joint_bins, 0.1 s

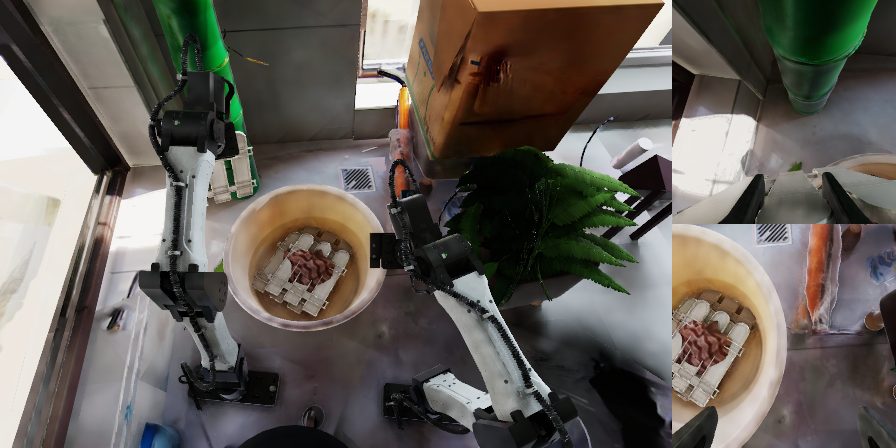R joints 28 66 76 -67 11 19, 254 -120 266, 56 9 -82, 12 -99 -2, 93. L joints 4 102 128 -78 -16 -12, 411 293 357, 57 32 -76, 38 -92 -9, 38. Camera -149 -14 961, 54 4 -84, 9 -100 1

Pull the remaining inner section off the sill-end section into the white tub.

128 128 129 127 128 128 254 128 128 128 128 128 128 67
